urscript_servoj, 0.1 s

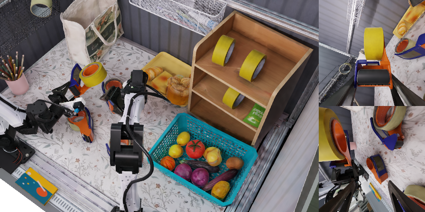R joints 31 108 86 -43 -45 32, 309 21 153, -11 77 -63, 12 -62 -78, 71. L joints -55 76 10 68 -60 68, 275 171 176, 99 11 3, 7 -39 -92, 60. Camera -249 -593 1248, 49 33 -81, 55 -83 -1
servoj([0.5333, 1.8767, 1.4972, -0.7568, -0.7938, 0.5515]) # right
rq_move(53) # right
servoj([-0.9566, 1.3350, 0.1752, 1.1940, -1.0517, 1.1880]) # left
rq_move(84) # left

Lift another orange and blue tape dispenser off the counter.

servoj([0.5908, 1.8418, 1.5607, -0.8657, -0.6427, 0.4884]) # right
rq_move(51) # right
servoj([-0.7795, 1.2395, 0.0972, 1.1655, -0.8069, 1.0835]) # left
rq_move(201) # left
